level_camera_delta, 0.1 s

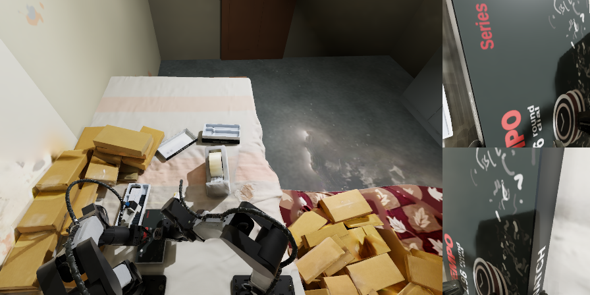R -200 827 257, -62 78 6, 79 61 6, 28. L -276 823 253, 49 83 25, 87 -47 -13, 48. Camera 849, 1 78 63, 100 -1 0

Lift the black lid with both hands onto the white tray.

R497497501501499502499 L506495500500500495499
